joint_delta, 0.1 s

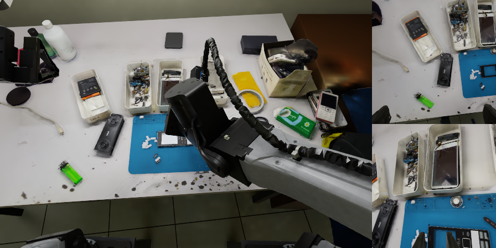R joints 45 85 47 -4 12 43, 314 28 121, 67 36 -65, 9 -91 -41, 22. L joints 12 77 97 -82 6 12, 283 272 301, 47 -1 -88, -3 -100 -1, 93. Camera 52 -3 549, 48 2 -88, 2 -100 -1

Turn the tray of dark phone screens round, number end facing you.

R496557587389523638499
